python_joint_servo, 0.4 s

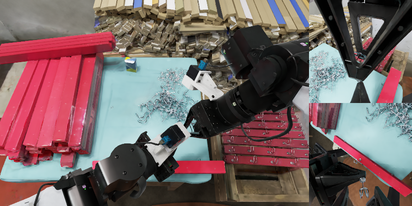R joints 16 78 65 -71 -32 -6, 204 -76 178, -7 53 -84, 39 -76 -52, 41. L joints -58 66 15 31 -6 3, 193 -50 136, 58 -74 -35, -80 -58 -10, 1. Camera 56 5 569, 48 1 -88, 1 -100 0
right.servo_j([0.288, 1.361, 1.128, -1.240, -0.556, -0.105])
right.gripper.move(0.041)
left.servo_j([-1.020, 1.157, 0.253, 0.544, -0.106, 0.057])
left.gripper.move(0.001)

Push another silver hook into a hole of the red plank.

right.servo_j([0.289, 1.360, 1.129, -1.225, -0.543, -0.104])
right.gripper.move(0.026)
left.servo_j([-1.020, 1.157, 0.253, 0.541, -0.106, 0.057])
left.gripper.move(0.000)
